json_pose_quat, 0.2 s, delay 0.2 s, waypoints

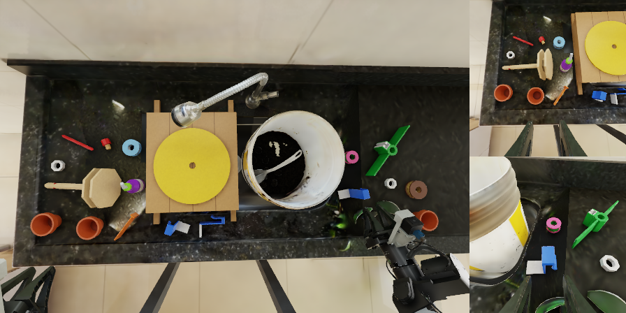R 359 -432 90, 85 14 -50, 16 -99 0, 37. L 288 308 261, 57 -1 -82, -1 -100 0, 31. Camera 459 -10 692, 8 -7 -99, -1 -100 6
{"right": {"position": [0.359, -0.432, 0.090], "rotation": [0.039, -0.864, -0.072, -0.497], "gripper": 0.037}, "left": {"position": [0.288, 0.308, 0.261], "rotation": [0.003, 0.954, -0.006, 0.299], "gripper": 0.031}}

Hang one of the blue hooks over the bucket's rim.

{"right": {"position": [0.366, -0.432, 0.086], "rotation": [0.041, -0.863, -0.069, -0.498], "gripper": 0.038}, "left": {"position": [0.288, 0.307, 0.261], "rotation": [0.005, 0.953, -0.012, 0.301]}}
